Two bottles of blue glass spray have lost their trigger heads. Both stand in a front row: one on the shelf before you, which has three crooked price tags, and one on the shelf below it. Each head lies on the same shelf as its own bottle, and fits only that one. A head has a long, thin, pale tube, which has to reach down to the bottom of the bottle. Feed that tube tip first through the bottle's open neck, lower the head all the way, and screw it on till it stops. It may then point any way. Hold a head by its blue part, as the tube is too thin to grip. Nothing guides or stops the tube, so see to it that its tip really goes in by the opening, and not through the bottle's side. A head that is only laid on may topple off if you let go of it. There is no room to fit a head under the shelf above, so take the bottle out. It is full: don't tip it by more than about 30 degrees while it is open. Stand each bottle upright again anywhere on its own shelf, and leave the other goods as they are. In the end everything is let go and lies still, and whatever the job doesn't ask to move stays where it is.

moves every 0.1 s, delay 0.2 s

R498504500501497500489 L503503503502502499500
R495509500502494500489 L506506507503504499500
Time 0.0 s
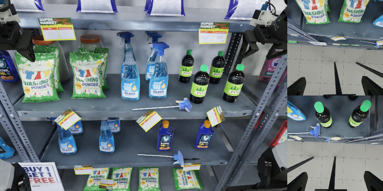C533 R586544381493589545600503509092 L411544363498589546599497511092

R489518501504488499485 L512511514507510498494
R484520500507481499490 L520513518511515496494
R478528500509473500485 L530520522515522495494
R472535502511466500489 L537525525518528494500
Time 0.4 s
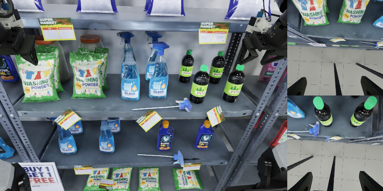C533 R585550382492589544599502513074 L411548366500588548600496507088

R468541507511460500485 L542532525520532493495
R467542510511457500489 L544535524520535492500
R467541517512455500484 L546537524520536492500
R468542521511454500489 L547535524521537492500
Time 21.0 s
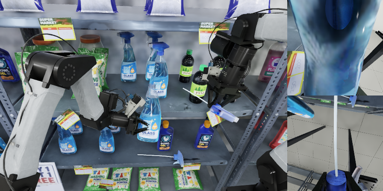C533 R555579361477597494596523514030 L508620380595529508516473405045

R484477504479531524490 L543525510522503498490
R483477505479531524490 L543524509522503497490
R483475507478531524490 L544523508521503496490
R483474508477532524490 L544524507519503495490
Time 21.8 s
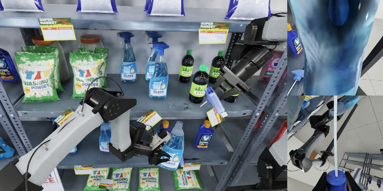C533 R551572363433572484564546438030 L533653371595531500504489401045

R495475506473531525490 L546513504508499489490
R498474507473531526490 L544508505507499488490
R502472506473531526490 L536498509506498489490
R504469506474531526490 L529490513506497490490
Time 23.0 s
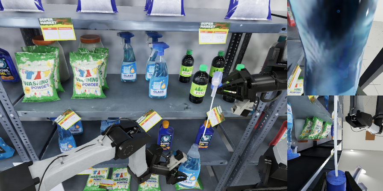C533 R554565367406527518481501402030 L553673365597524497499492400045

R500491501502503504490 L504490506503499498490
R500490501503502504490 L503491505
R500490501503502504490 L503491504
R500491502503502503490 L503491504
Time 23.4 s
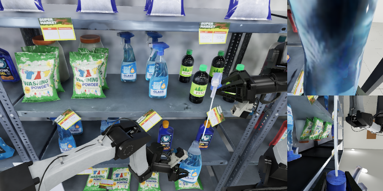C533 R554566367405527519480499402030 L554671367598520499500496400045

R500492501503502503490 L503492504
R500494500 L503492504
R500497500 L503492504
L502493503
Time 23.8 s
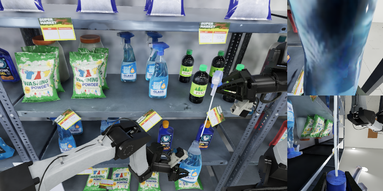C533 R554564367405524521479501402030 L554670367598520500500496400045

L502493503
L502494503
L502494502
L502494502
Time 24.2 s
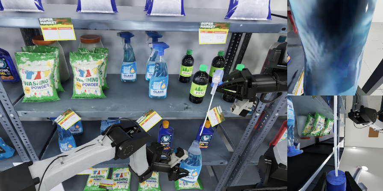C533 R554563367405523522478501402030 L554670367598520500500497400045

R499504500 L502494502
R497508500 L502495502
R496511500 L501498501
R496511499497499500490
R496510498496499501490 L499502499
R495510499497499500490 L499502499
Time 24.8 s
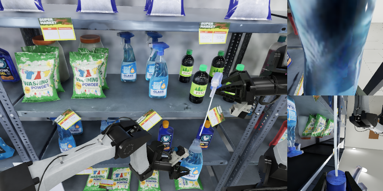C533 R554566368405523523477504403030 L555668368598519500500498400045

R495509499497499500490 L499502499
R495507498496499501490 L499502499
R496507497497499501490 L499502499
R496507498 L499502499
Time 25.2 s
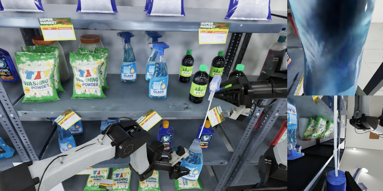C533 R554569368406523524476503403030 L555668368598519500500498400045

R496505499 L499502499
R496502499 L500502499
R496501499498498501490 L500502499
R496501499 L499502499
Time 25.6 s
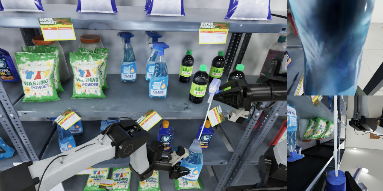C533 R554571368406523524476503403030 L555668368598519500500498400045

R496501499
R496501499 L499502499
R497501500 L500502499
L500502499
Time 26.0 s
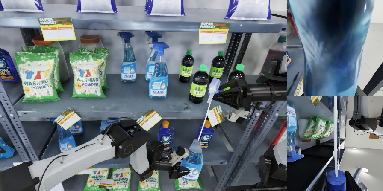C533 R554571367405523523477503403030 L555668368598519500500498400045

hold
hold
hold
hold
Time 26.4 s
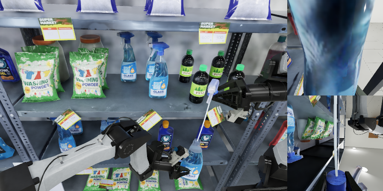C533 R553571367405523522478502403030 L555668368598519500500498400045

hold
L499499499499499500490
L499496499499498500490
L499491499499496500490
L498486499499494501490
L500481499499492501490
L503474500499492500490
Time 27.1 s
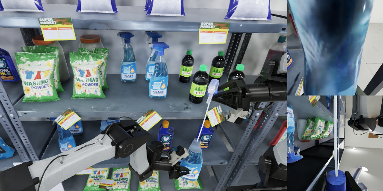C533 R553571367405523522478501402030 L554668368598519501502498400045

R501505500500499500490 L504472501500492499490
R501510500 L503475502499492499490
R501518500501496500490 L501484502499493500490
R501524499501495500490 L500492501498495500490
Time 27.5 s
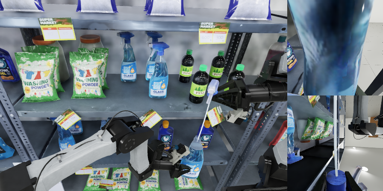C533 R553572367405523521478500402030 L555662367598519507508499400044

R501531499503493499490 L499497499498497501490
R501533499505492499490 L499497498498498501490
R501536498506491498490 L499497498
R501538498507490498490 L499496498
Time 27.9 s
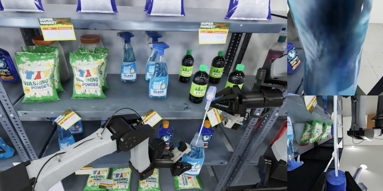C533 R553580368404521516482496402030 L555660368598519511511499401044

R501538498508490497490 L501496499
R501538499508490497490 L502495500
R501537498507489498490 L502495500
R501535498506490498490 L500498500
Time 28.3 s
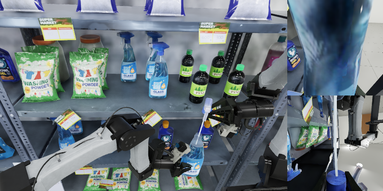C533 R553592369402519509490495401030 L555660368597520512512498401044

R501527496506491498490
R501522495506492498490 L499502499
R501520496505493498490 L499502499
R501520496503493498490
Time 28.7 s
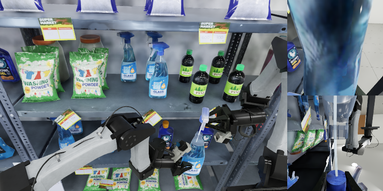C533 R553602369402518503497498400030 L555658368597519512513498401044

R501517495503494498490
R501515495503494498490
R500513494503495498490
R500513494502495498490
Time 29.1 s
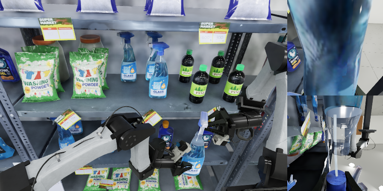C533 R553607370402518500500499400030 L555658368597519512513498401044

R500513493501495498490
R501513493500495498490
R501510493501495498490
R501507494502496498490
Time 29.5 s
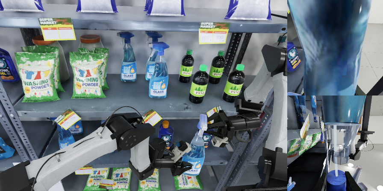C533 R553610369402518498502499400030 L555658368597519512513498401044

R501505494502496498490
R501505494501497498490
R501505494501497498490
R501505494501497498490
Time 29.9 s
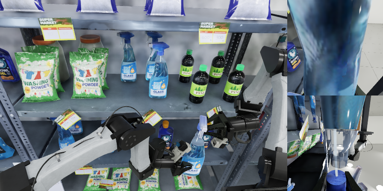C533 R553611369402518497503500400030 L555658368597519512513498401044

R500504495500497498490
R500503496
R500502497
R500501498
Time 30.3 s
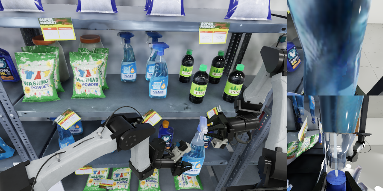C533 R553612368402519495505501400030 L555658368597519512513498401044

hold
hold
hold
R499502500
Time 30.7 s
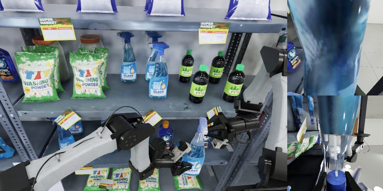C533 R554612368402520494506501400030 L555658368597519512513498401044

R498505500
R498506500
R499503500
hold
hold
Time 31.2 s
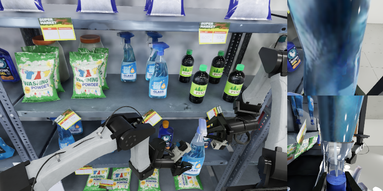C533 R553614368402520494507501400030 L555658368597519512513498401044

hold
R500502501
R500505502
R500505502
R500504502
R500503502
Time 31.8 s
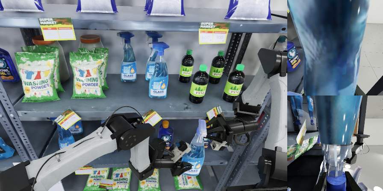C533 R553614368402520494506500400030 L555659368597520512513498401044

R501503502 L501499501
R501502502
R501503501
R501502501
R501502501
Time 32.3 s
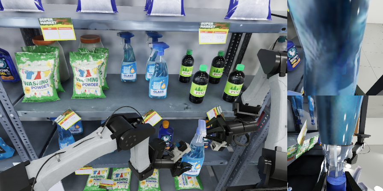C533 R553615368402519495505500400030 L555659368597520512513497401044

L501498501
L501498501
L501498501
L501498501
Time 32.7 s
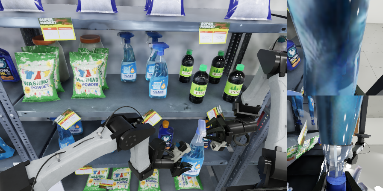C533 R553615368402519495505500400030 L555659368597520512513497401044

R500497500 L501498500
R500494500 L501498500
R500494501 L501498500
R501494502 L501498501
R501494503 L501498500
R501494502
R500494501 L498503500
R500493502 L498505499
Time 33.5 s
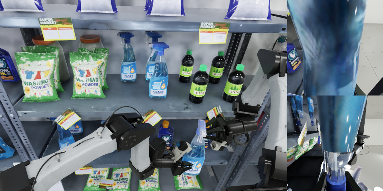C533 R553615368402521494507500400030 L555658368598518512512499401044

R500493502 L498504499
R500493502 L498505500
R500493502 L498505500
R500494503 L498504500
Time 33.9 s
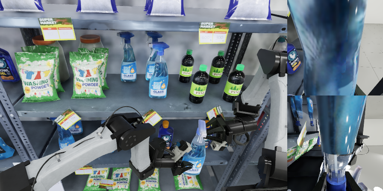C533 R553615368402521493507500400030 L556657368598518512512499401044

R500495503 L498504500
R500495503 L498504500
R500496503 L498504500
R500496503 L498503500
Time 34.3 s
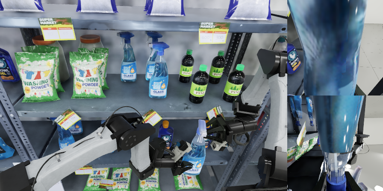C533 R553615368402520493507498400030 L556657368598518511512499401044

R500498501 L498503500
L498503499
L499502499
L498503499
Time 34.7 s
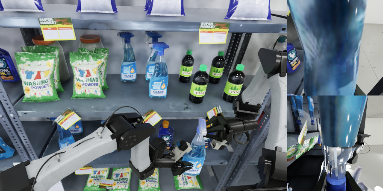C533 R553614369402520494506500400030 L556658368598518511512498401044

R502500498 L498502500
R503500497 L498502500
R502500497 L499502499
R502501497
R502501497
R502501497
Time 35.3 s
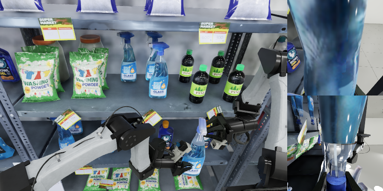C533 R553614369402520494506500400030 L555658368598519511512498401043

R501501497
R501501497
R501501497
R501501497
R500502497
R500501498
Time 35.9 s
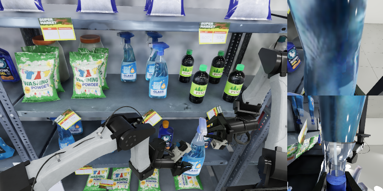C533 R554614369402520494506500400030 L555658368597519512512498401043

hold
hold
hold
R500502501
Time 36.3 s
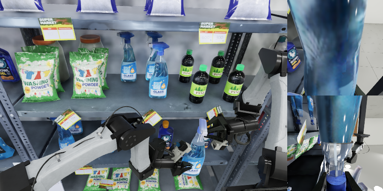C533 R554614368402520494506500400030 L555658368597519512512498401043

R500502502
R501504502500500499490
R501507502
R501506502
R501505502
R501505501
R501505502
R501505502
R501505501
R501504501
R500503501
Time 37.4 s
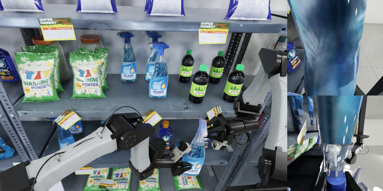C533 R554614368402521494507501400030 L555658368597519512512498401043

R500503501
R500503501
hold
hold
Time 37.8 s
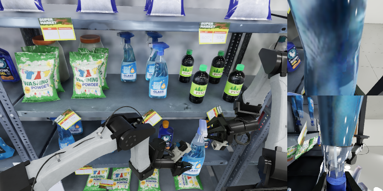C533 R554615368402521494507501400030 L555658368597519512512498401043

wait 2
R499501500
R499502500
R499505500
R499507500
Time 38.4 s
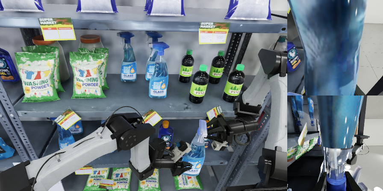C533 R554615368402521494506500400030 L555658368597519512512498401043

R499509499
R499510499500499501490
R499507499
R499507499
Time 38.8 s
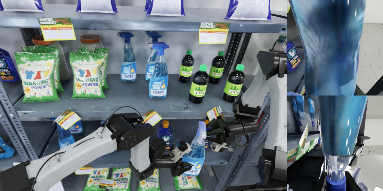C533 R554618369402520494506500400030 L555659368597520512512498401043

R499506499
R499507499502499501490
R500506499503499501490 L501498500
R500504499504499501490 L502496501
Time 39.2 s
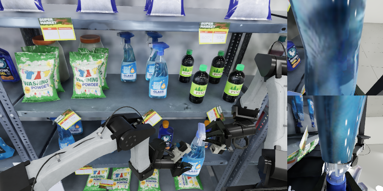C533 R554620368402519494505497400030 L555659367597520512513498401043

R500503499504498500490 L502495501
R500502499503498500490 L502494501
R500502499503498500490 L503494501
R500502499503498500490 L503494500
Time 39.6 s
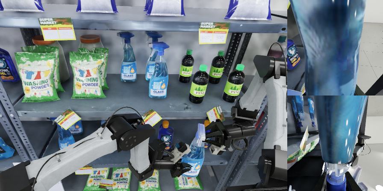C533 R554621369402518495505498400030 L554660367597521512513497401043

R500502499503499499490 L502494500
R500502499 L502494501
R500501498 L502495501
R500504498 L502495500501499499490
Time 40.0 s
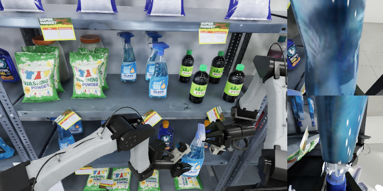C533 R554621369402518495505499400030 L554660367597521512513497401043

R500506499 L502495500501497499490
R500508499 L502495502501495499490
R500509498500501500490 L502495501500493498490
R500509498 L503493501500491498490
R500508498501501499490 L503492501500490498490
R501507497501501499490 L504492500500488497490
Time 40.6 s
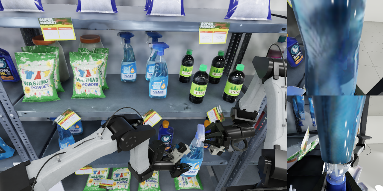C533 R554622369402517496504499400030 L554661368596522517518498402043

R501505498500502499490 L505490501500487497490
R501504498 L505490501500485497490
R501503498500503499490 L504489502500484497490
R502499499501503499490 L504488503500481496490
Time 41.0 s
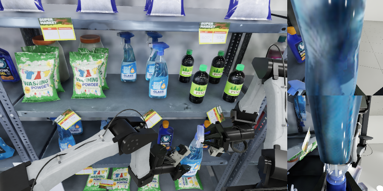C533 R553623369401517498502499400030 L553662368593523528529500404043

R502495499501504499490 L504487504501479496490
R502491501501503498490 L504486505501477496490
R501488501501504498490 L503486507501476496490
R501489502501503499490 L502486507501482496490
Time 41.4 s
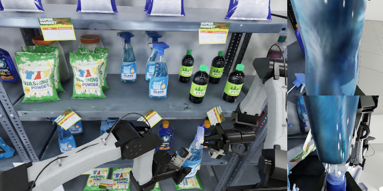C533 R553624368401517501498498400030 L553663367587524542544500410043

R501488502500503499490 L500487508501481497490
R502486504501504500490 L500488509501479497490
R502486504501504500490 L500488509501482497490
R502487505501505501490 L499488510501483497490
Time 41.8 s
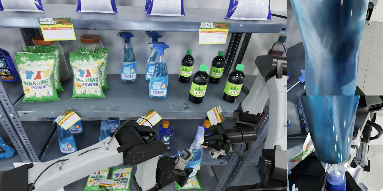C533 R553623367402519502497499400030 L553662367581522555556501417042

R502489506501505501490 L498490511502483498490
R502489507500505501490 L498490511501485498490
R502489507500505501490 L499490512501487498490
R502489507501505501490 L499490511501490498490
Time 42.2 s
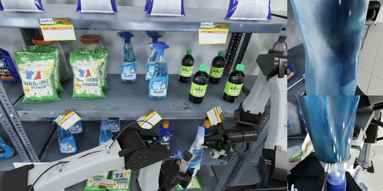C533 R553622366402520503497499400030 L553661366575522562564501423042

R502490507500504502490 L499491510501491498490
R501492506500504502490 L497493509500491499490
R501494506501503502490 L497494508500491499490
R501495505500503502490 L496495508500492499490
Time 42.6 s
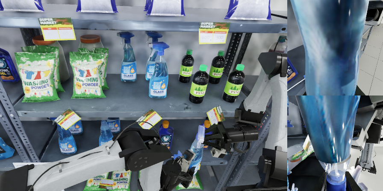C533 R553621367402521504496500400030 L554660367574520565566501425042

R501496504 L496496507500494500490
R500497503 L496497505500495500490
R500498502 L497498504500496500490
L497499503
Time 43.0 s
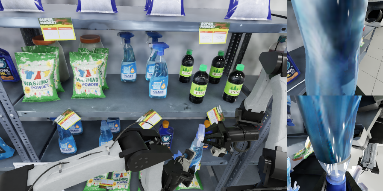C533 R554620368402519506494500400030 L554659368571520568569502428042

L497500502
R499500500 L497500502
R499500499499500501490 L498500502500497499490
R498500499498501501490 L498501502500494499490
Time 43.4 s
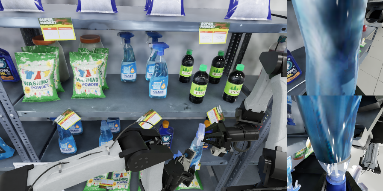C533 R554620368402519507493499400030 L554659369569520569570502429042

R498501498 L497501502499491499490
R498501498498502501490 L497501503499489499490
R498501498498502501490 L497501503500488499490
R498500498498502501490 L498500504500488499490
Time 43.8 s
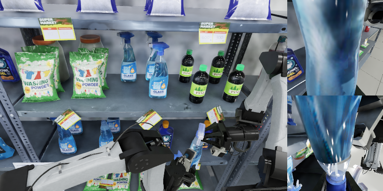C533 R554620368402518508492498400030 L554659369566520573574502433042

R498500498498502500490 L498500504500488499490
R498501498499502500490 L498501504500488499490
R499500498498502500490 L498501503500488498490
R499501498 L498501503500488498490
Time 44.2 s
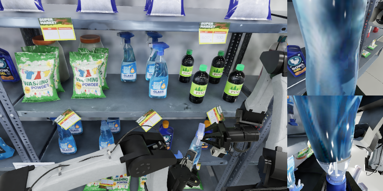C533 R553620369402518510489498401030 L553658369557520580581503442042

R499501498499502500490 L498501503500488498490
R499502498 L498502503500488498490
R499501498499502500490 L499501503501488498490
R500501498499502500490 L499501503501488498490
